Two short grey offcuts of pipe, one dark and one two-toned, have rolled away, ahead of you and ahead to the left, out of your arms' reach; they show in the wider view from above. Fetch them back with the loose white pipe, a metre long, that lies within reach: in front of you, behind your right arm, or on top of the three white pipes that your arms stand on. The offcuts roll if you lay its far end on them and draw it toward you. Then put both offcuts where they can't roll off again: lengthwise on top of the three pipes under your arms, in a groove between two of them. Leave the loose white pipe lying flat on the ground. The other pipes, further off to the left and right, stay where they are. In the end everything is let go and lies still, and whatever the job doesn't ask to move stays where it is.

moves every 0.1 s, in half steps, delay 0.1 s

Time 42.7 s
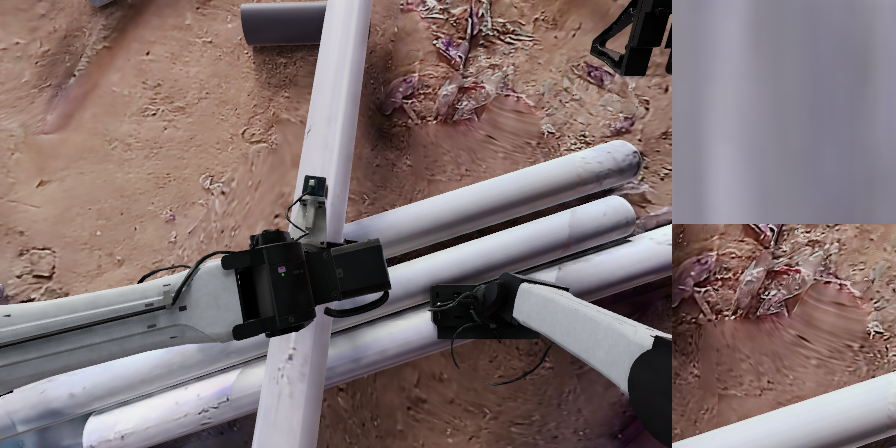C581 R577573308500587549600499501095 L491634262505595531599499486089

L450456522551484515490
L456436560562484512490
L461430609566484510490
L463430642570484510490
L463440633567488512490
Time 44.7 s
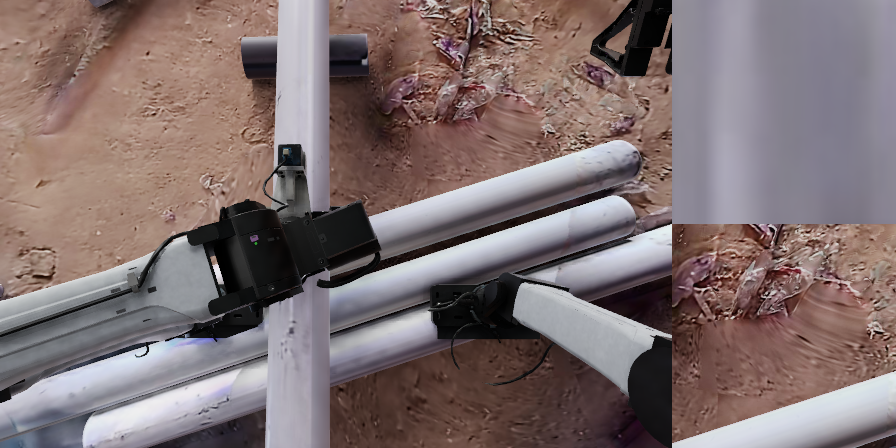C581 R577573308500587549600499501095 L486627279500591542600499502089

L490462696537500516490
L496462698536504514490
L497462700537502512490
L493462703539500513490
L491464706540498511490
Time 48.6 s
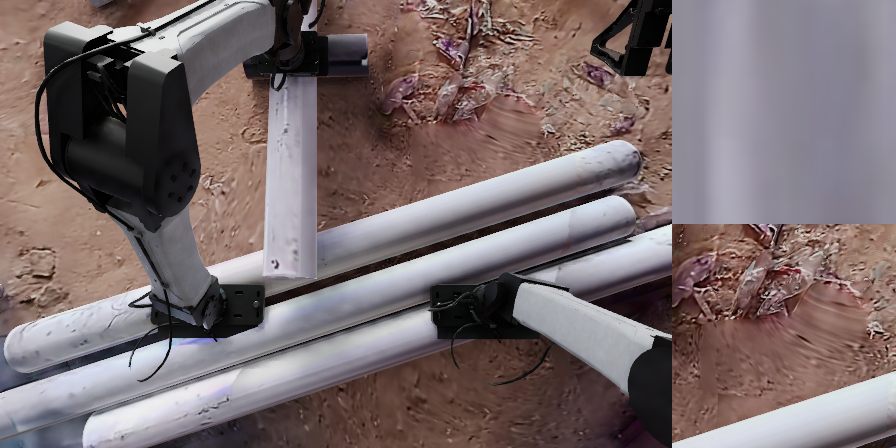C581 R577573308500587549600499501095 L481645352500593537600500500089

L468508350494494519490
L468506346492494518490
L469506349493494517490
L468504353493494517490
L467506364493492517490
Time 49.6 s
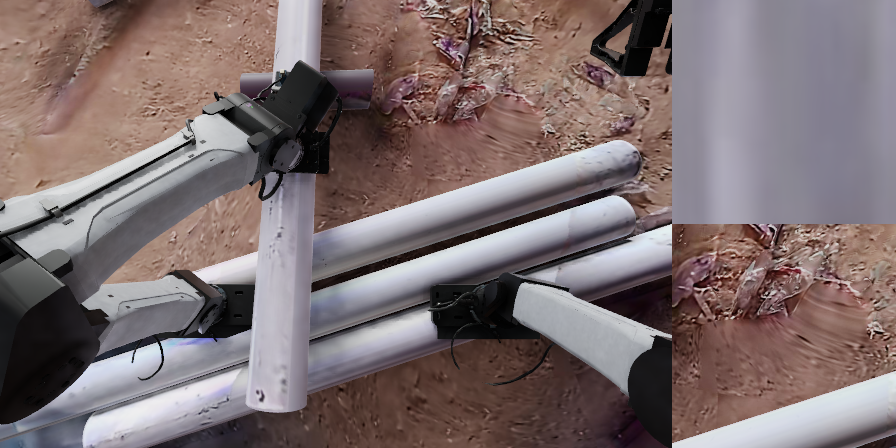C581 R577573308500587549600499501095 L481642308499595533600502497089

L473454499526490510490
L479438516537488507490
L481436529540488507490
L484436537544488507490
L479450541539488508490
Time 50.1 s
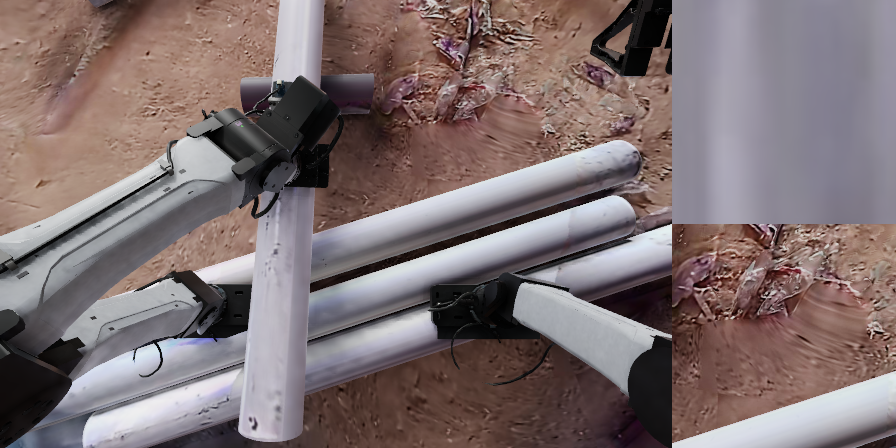C581 R577573308500587549600499501095 L481636301501594534600501496089

L477462540534486510490
L477468537531486511490
L479470537529488510490
L478470538531488511490
L480470539531488511490
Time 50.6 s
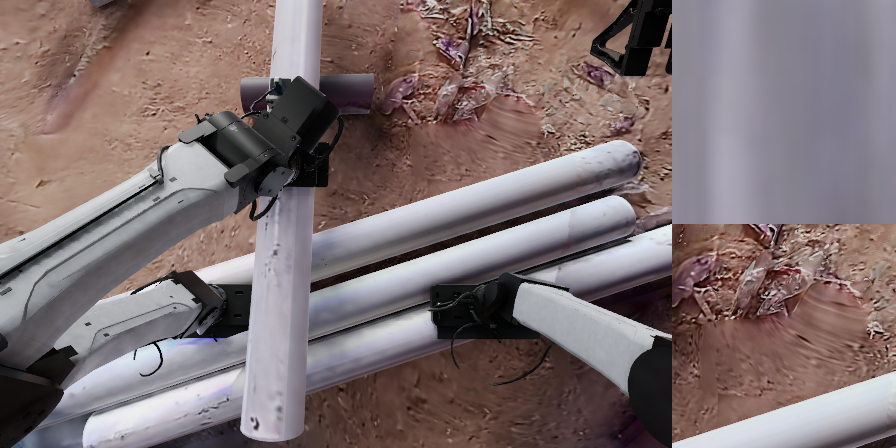C581 R577573308500587549600499501095 L481635301501593537600501496089

L480470539531488511490
L480470539531488511490
L467466557531482511490
L456460578531478511490
L438454605529472510490
L426448630529466510490
L416444652529464510490
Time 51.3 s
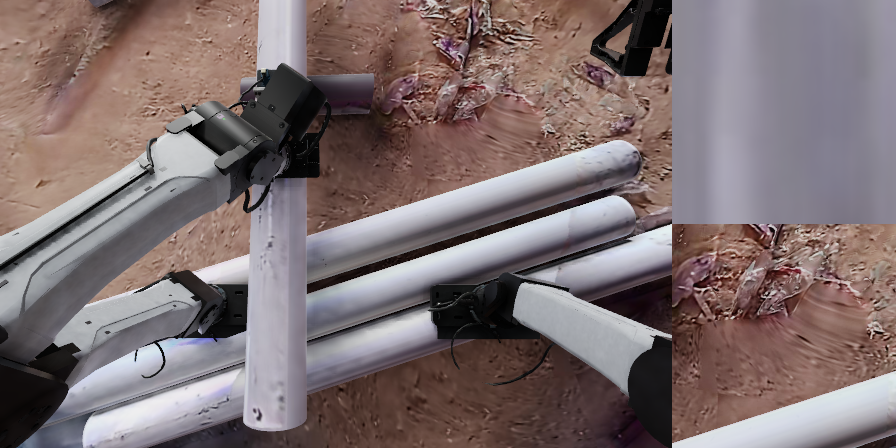C581 R577573308500587549600499501095 L477634304498593537600502501089

L410446658526466510490
L403452659526472510490
L401454658525474509490
L399458654525478509490
L400458652525480509490
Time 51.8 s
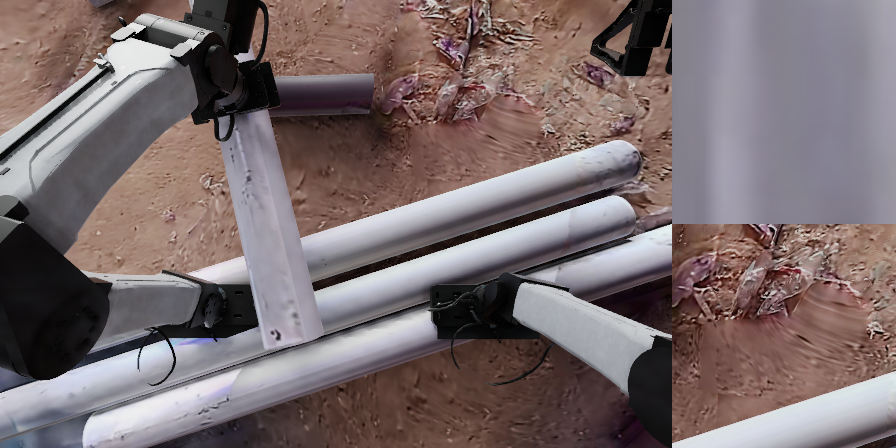C581 R577573308500587549600499501095 L457630330487592538596503527089

L398460651524482511490
L393460651524482511490
L392460650524482511490
L387460645524480511490
L396464630519482511490
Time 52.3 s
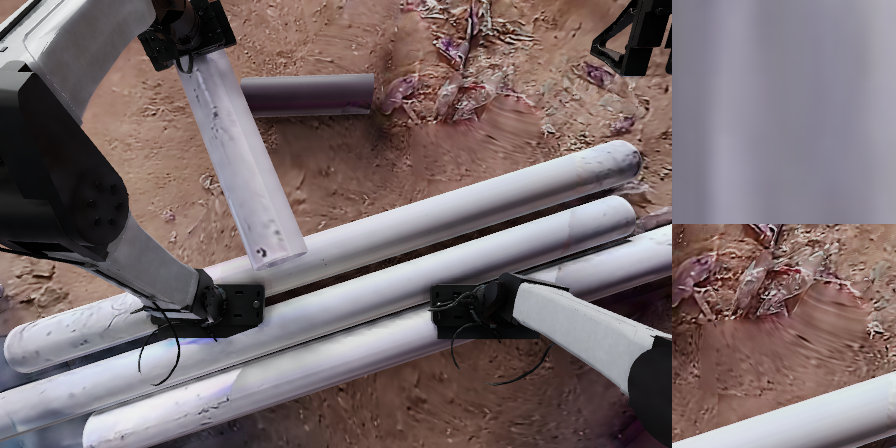C581 R577573308500587549600499501095 L438630355481591538592502540089

L404470616515482511490
L425480591508486509490
L442490570503488506490
L465500542497494505490
L477508524494496503490
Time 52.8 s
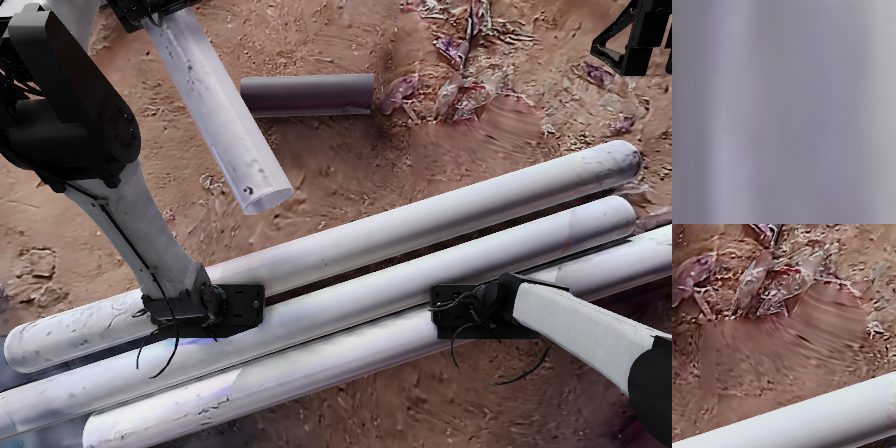C581 R577573308500587549600499501095 L423632372478591535587502549089

L489516503488498500490
L492522493483498497490
L490514494487498499490
L486506497490498501490
L484494500497498505490
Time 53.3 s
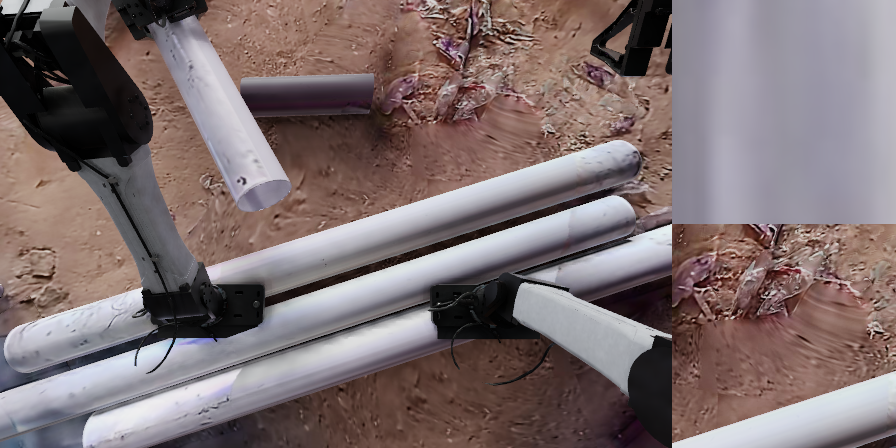C581 R577573308500587549600499501095 L424639371483596524588503548089

L485496498497498505490
L484498500498498508490
L484498500498498508490
L484500500498498508490
L484500500498498508490
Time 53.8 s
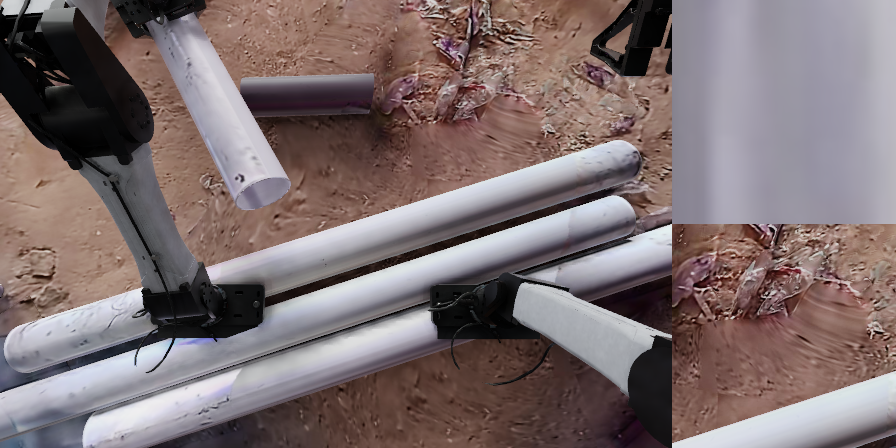C581 R577573308500587549600499501095 L424638371484596523588503548089

L484500500498498508490
L484500500498498508490
L488512484495498504490
L493522468490496501490
L508526442489496499490
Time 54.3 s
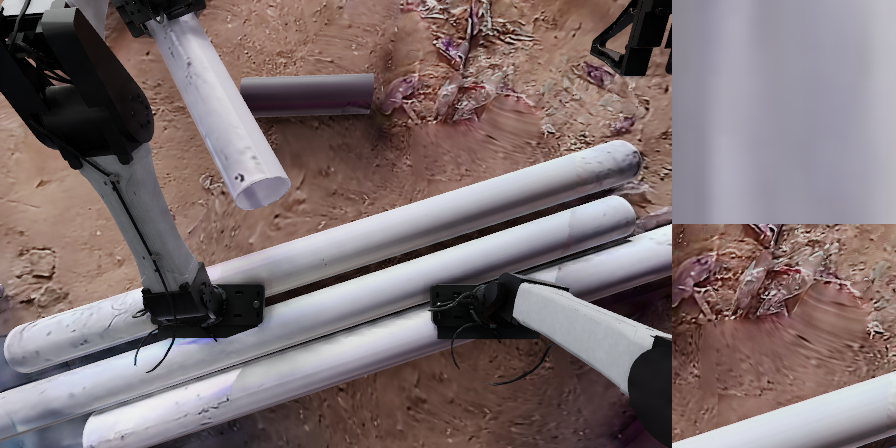C581 R577573308500587549600499501095 L424638372484596523588503548089

L524524410486498497490
L543510372481498496490
L554502349479496497490
L564504339479496500490
L564506339481496501490
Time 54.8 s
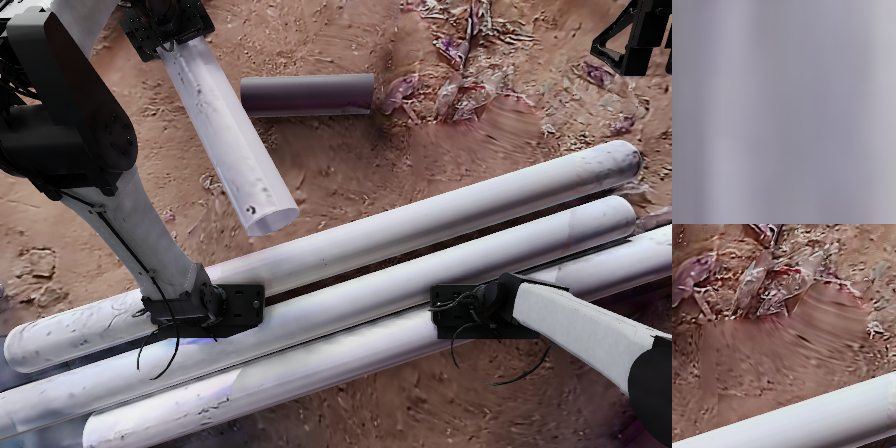C581 R577573308500587549600499501095 L429639359485596526588501548089

L561508339480496503490
L558510342480496503490
L555510343482494504490
L553508342481494505490
L550508342482494508490
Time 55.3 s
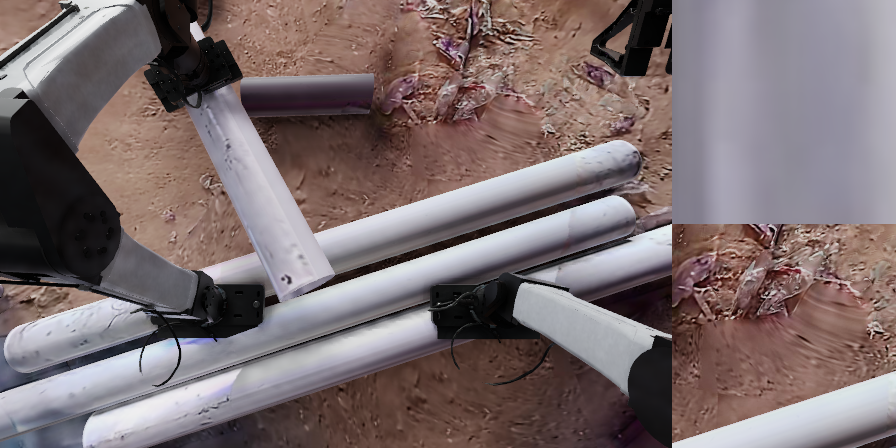C581 R577573308500587549600499501095 L443637334486596524588501548089

L546508342482494508490
L540510341482494511490
L535512341483494513490
L530512342484494516490
L525514346486494520490
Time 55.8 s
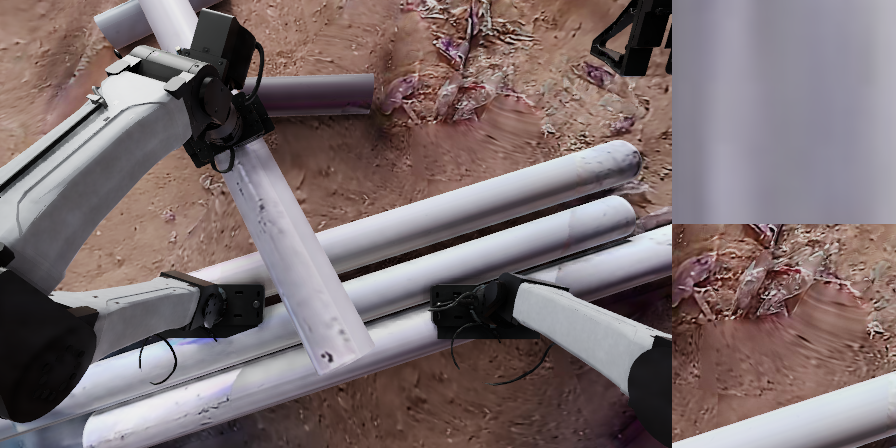C581 R577573308500587549600499501095 L457635310486596524588501547089

L519512350487492523490
L512512353491492525490
L506510361492490526490
L497508367495490529490
L487506382497488530490
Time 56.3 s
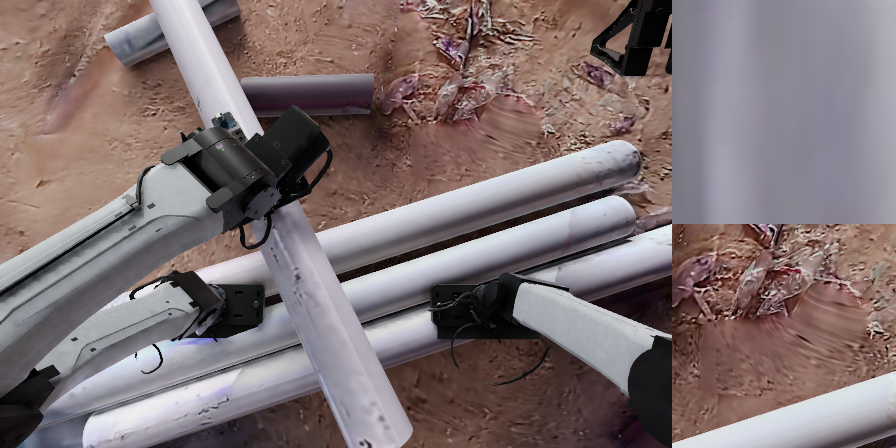C581 R577573308500587549600499501095 L471634285486596525590501544089

L478506398500488532490
L465502420502486533490
L455500438505486535490
L446486465512488536490
L443472484517488539490
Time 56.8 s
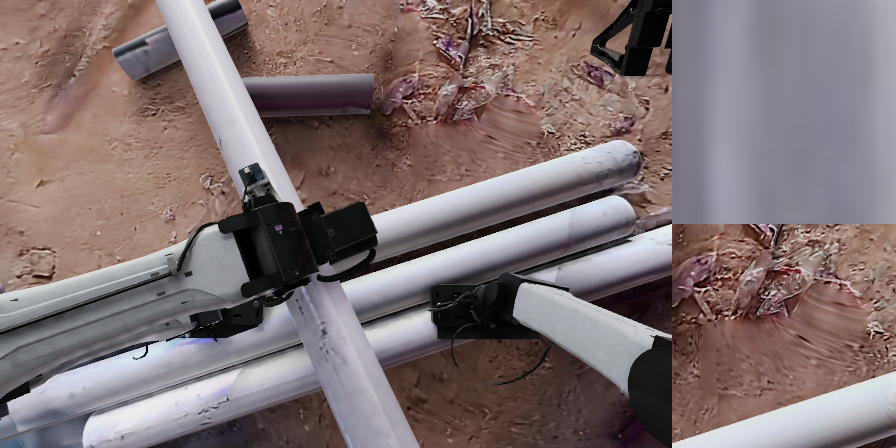C581 R577573308500587549600499501095 L480634269487596526590501543089

L436454503524490539490
L433440522533492544490
L427440527534496545490
L423440534537500549490
L418454539534502549490
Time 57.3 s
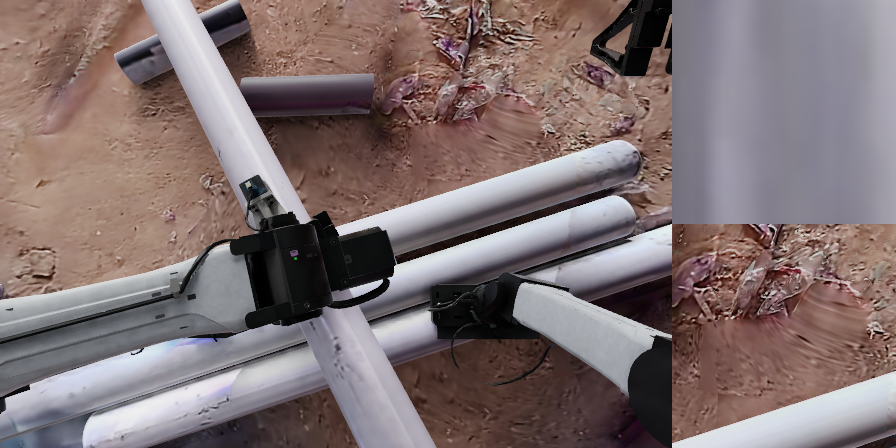C581 R577573308500587549600499501095 L483630264487595527588499548089

L417464540532502548490
L420470540530504549490
L424472537529504546490
L425474535527504545490
L426474536527504545490
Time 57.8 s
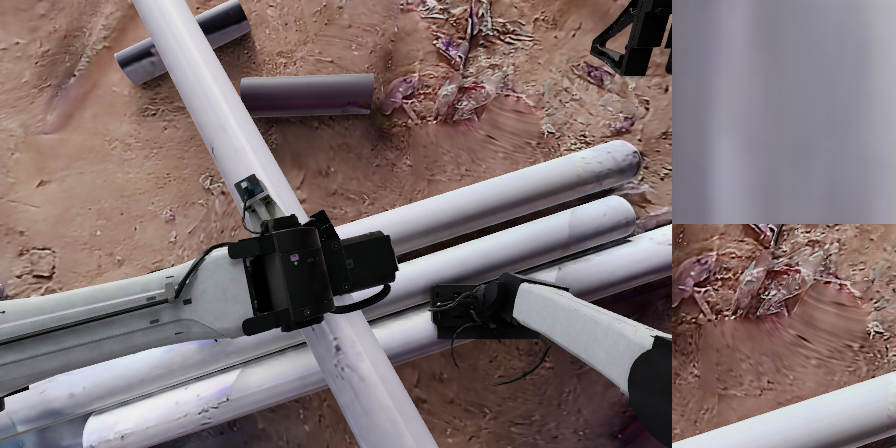C581 R577573308500587549600499501095 L482627265485594530587499549089

L426472536527504545490
L426474536527506545490
L407470546526500547490
L389468554523494548490
L365466568522484550490
L345464575520476550490
L326470580516470553490
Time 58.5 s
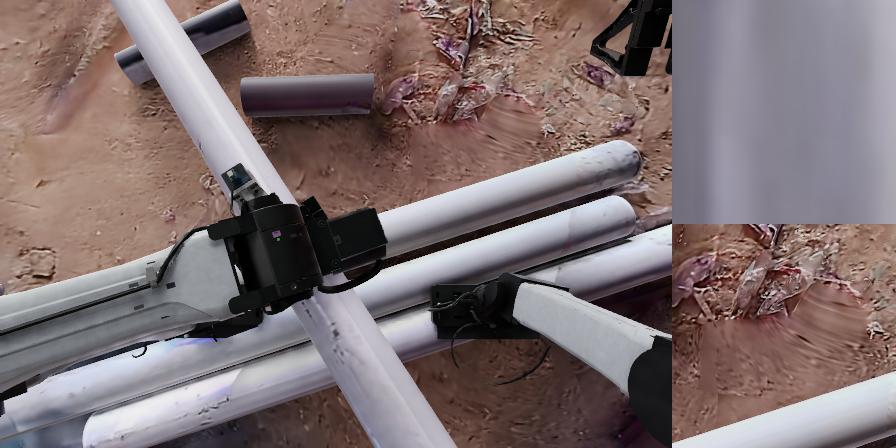C581 R577573308500587549600499501095 L478626270484595528582497557089

L315478579510466556490
L320488577504464558490
L334496574501464556490
L357506570497466554490
L373514570495466550490
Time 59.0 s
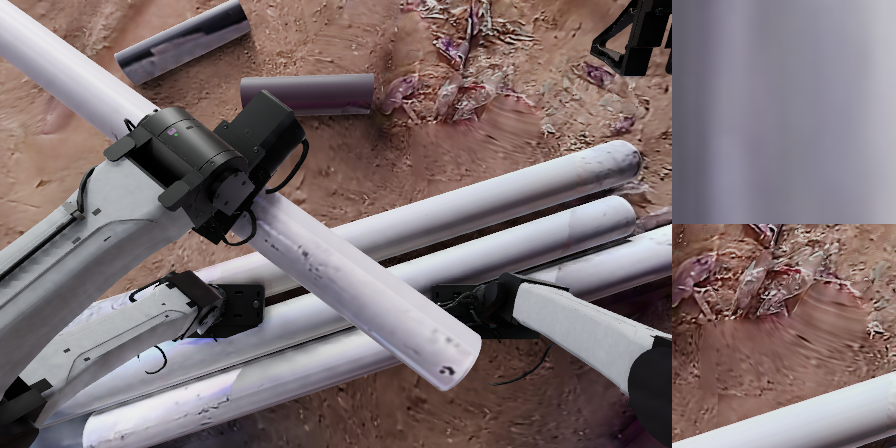C581 R577573308500587549600499501095 L456625286472594520557500582089

L387520569496464548490
L398520571499462546490
L406530564500460548490
L408540556498458552490
L408550540497460554490
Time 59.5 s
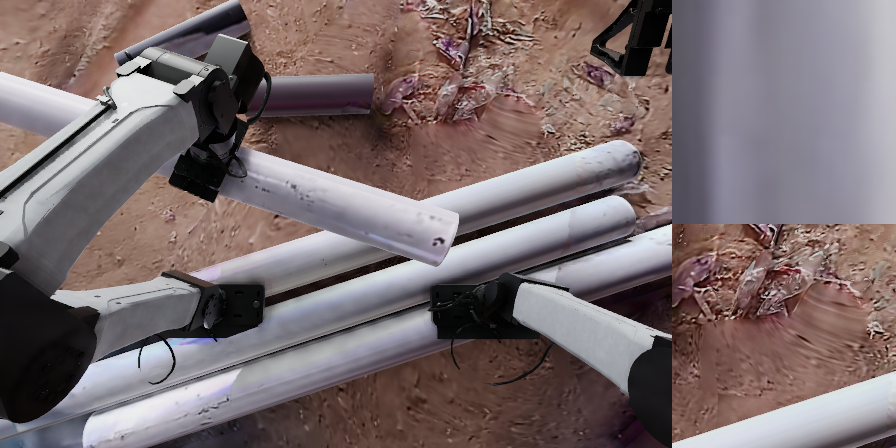C581 R577573308500587549600499501095 L445635301463593506531506595089

L409554527496462555490
L412552510495470557490
L416548498493478556490
L422538488492488555490
L423532477489496551490
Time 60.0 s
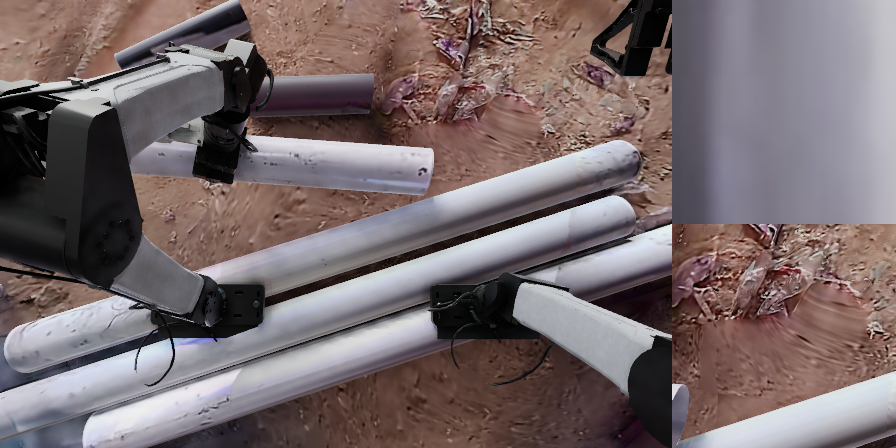C581 R577573308500587549600499501095 L441651309458591497508507599089

L426524467485500551490
L426524456481504549490
L426522444478504547490
L427518438474504545490
L435514436473504540490
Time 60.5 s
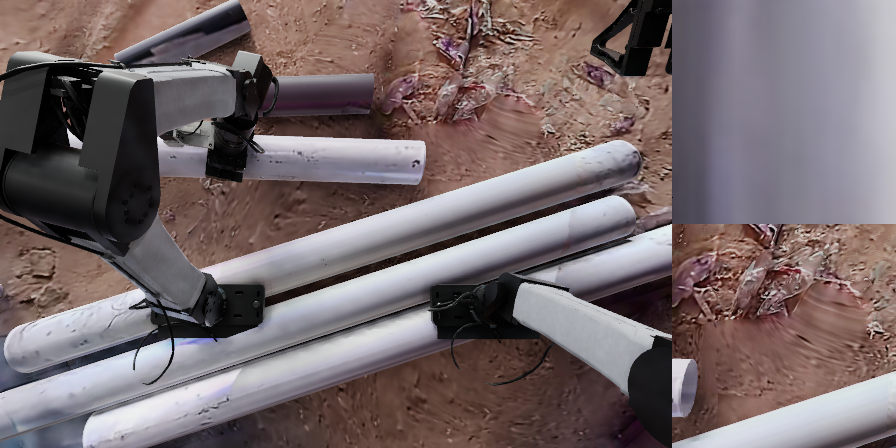C581 R577573308500587549600499501095 L441662313457590500504502600089

L441514434472502537490
L443506431471502534490
L442500428470502536490
L440496427470502536490
L440494427469502538490
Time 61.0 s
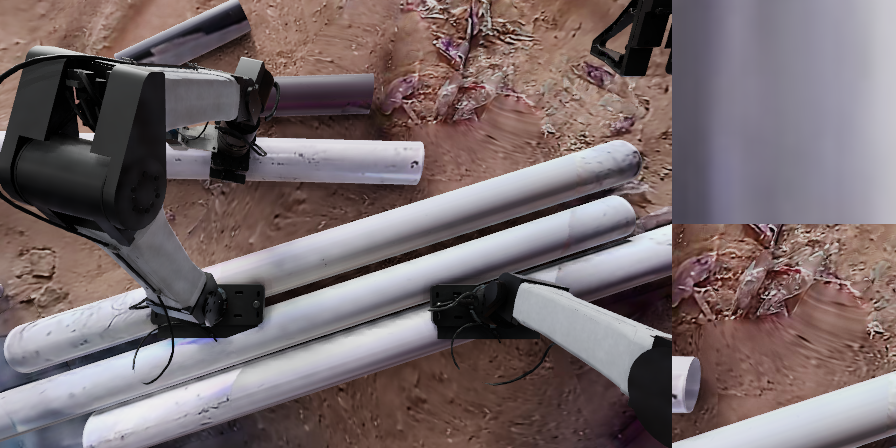C581 R577573308500587549600499501095 L441666314457590500503501600089

L440492424468504537490
L440492424468504537490
L440492424468504537490
L440492424468504537490
L440490424468504537490
L440490424468504537490
L440488427468504537490
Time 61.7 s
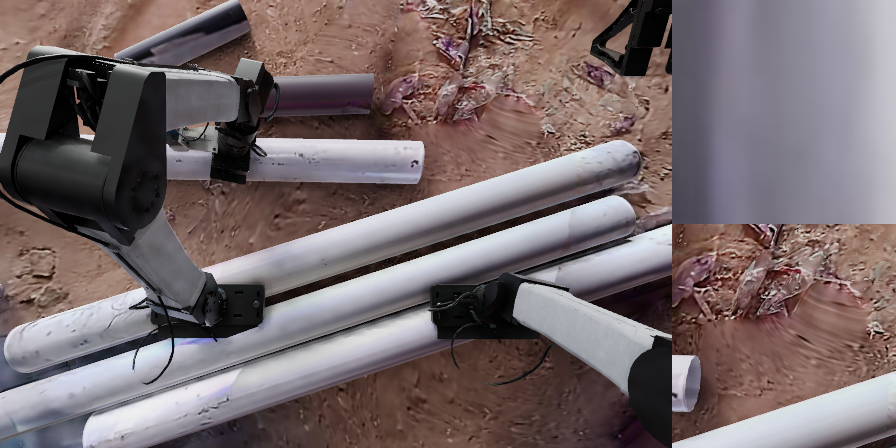C581 R577573308500587549600499501095 L441666313458591500502501600089

L440486431469506538490
L440486431469506538490
L440486431469506538514
L440486431469506538506
L440486431469506538505
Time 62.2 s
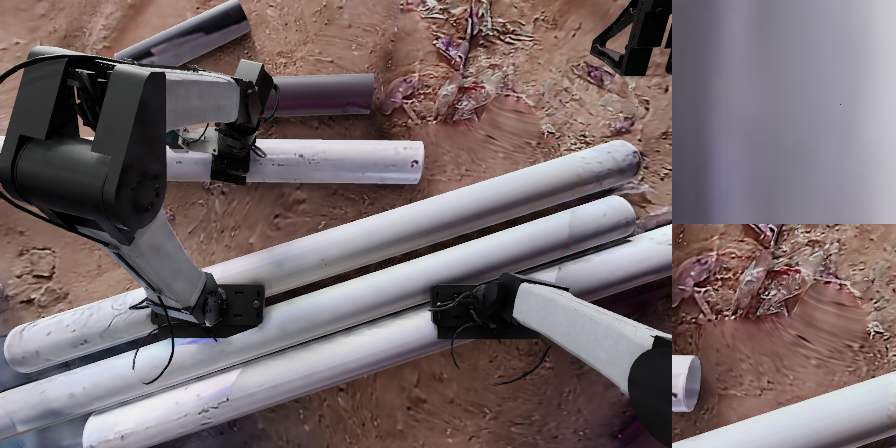C581 R577573308500587549600499501095 L440666312455589500502502600091

L458494440472502525500
L474500444473500515500
L482504446474500508500
L488508447474498506500
L490508448475498504500
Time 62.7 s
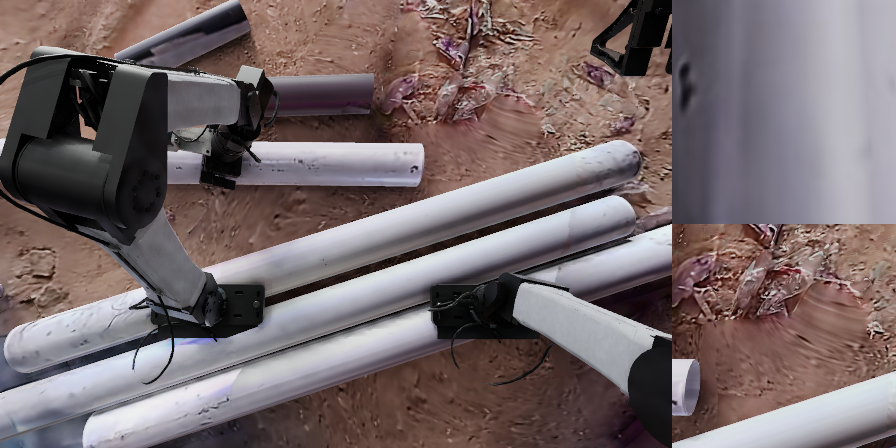C581 R577573308500587549600499501095 L435663311444583499504504600094

L514500455477494487500
L535490458479492472500
L535462462479492472500
L533434466483494474500
L526420483486502476500
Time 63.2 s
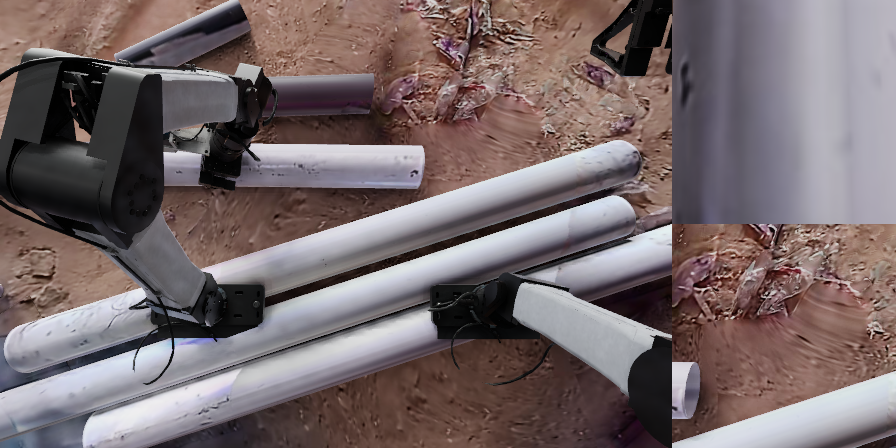C581 R577573308500587549600499501095 L436661309447585496503507600094

L521416496487510479500
L512438511483528477500
L509458521480542475500
L504478534476558473500
L505490549477570471500
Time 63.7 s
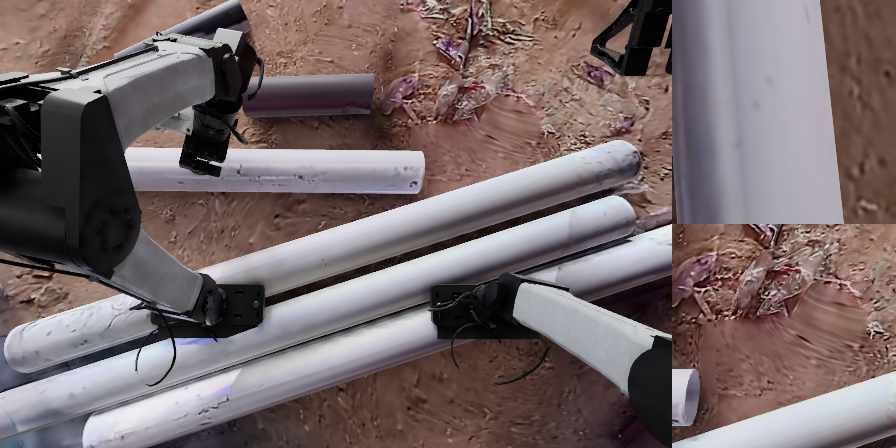C581 R577573308500587549600499501095 L435649313453588498515511598094

L506494563480580470500
L508498576481586469500
L508500583482588471500
L509504586481590473500
L510508584482592476500
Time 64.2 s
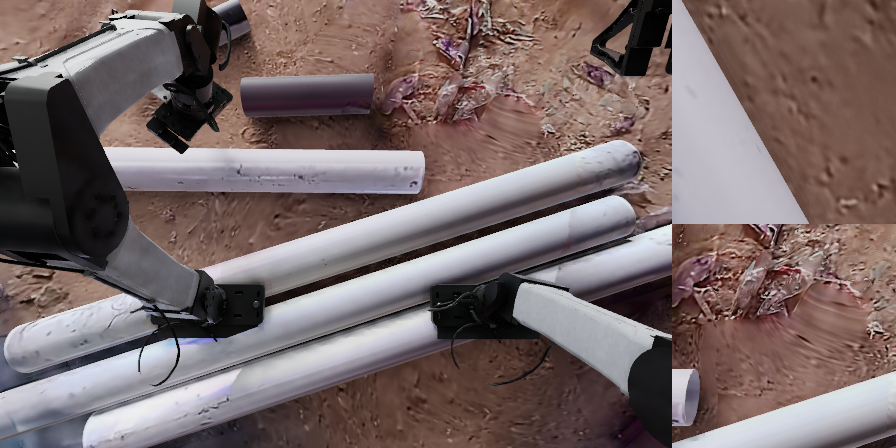C581 R577573308500587549600499501095 L431647323461592503552519583094

L511506582481592477500
L509504586484592479500
L507502585483592481500
L505502584484592484500
L505502581485592487500
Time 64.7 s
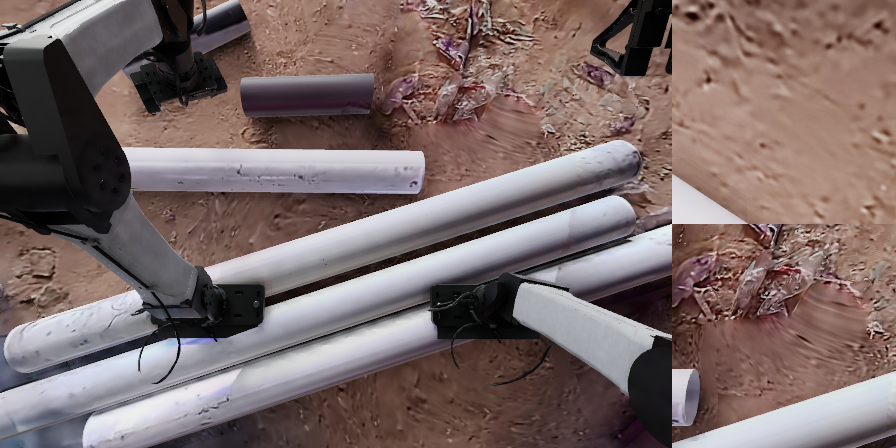C581 R577573308500587549600499501095 L427647339470595508588524540094

L506500579484592488500
L505500576484592491500
L504502578486592492500
L503502575488592493500
L501502574489592496500
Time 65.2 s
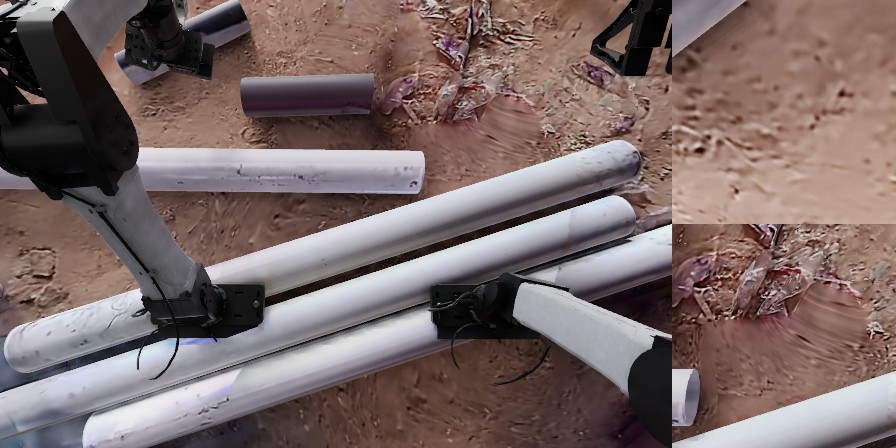C581 R577573308500587549600499501095 L423647354474596513596528489094

L502502577490592497500
L501500579491592500500
L503500580493594501500
L503502575496590500500
L505502572497588501500
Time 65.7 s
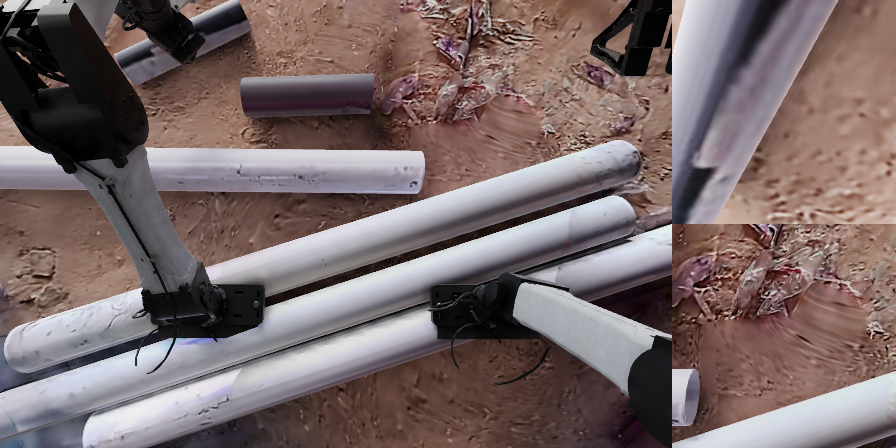C581 R577573308500587549600499501095 L418646368474595519575532442094

L508502562499576497500
L511502557500566496500
L519504539500548491500
L525506525502532488500
L529506514502520485500
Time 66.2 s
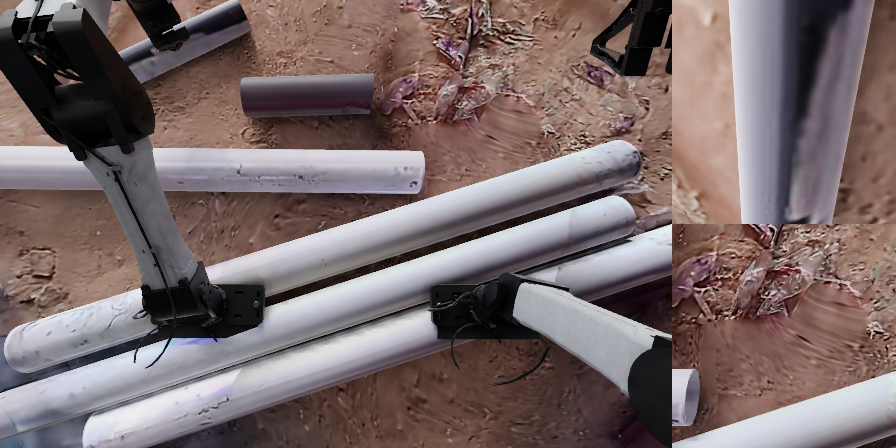C581 R577573308500587549600499501095 L415645377476594525547534419094

L529506514503514483500
L527506513504510484500
L526506515504508484500
L526506515505508482500
L526506515505508482500
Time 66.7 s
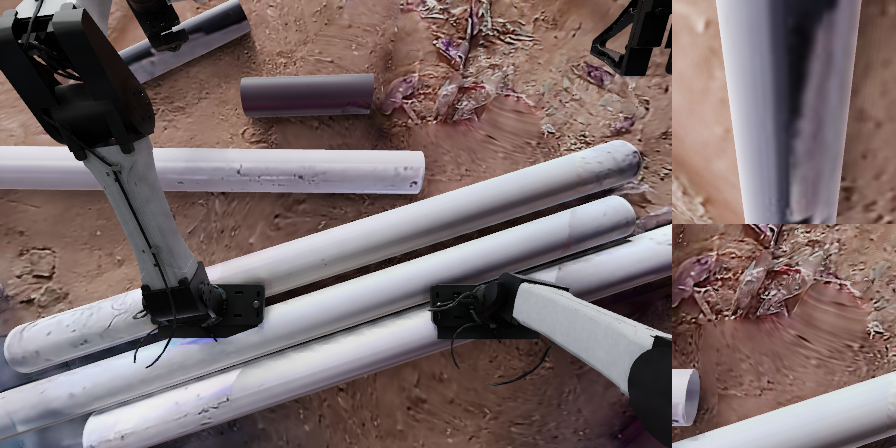C581 R577573308500587549600499501095 L415645377477594525544533416094

L526506515505508482500
L526506515505506482500
L526506515505506482500
L523506516504506484500
L522504515505506487500
L520504514505506487500
L520504514505504487500
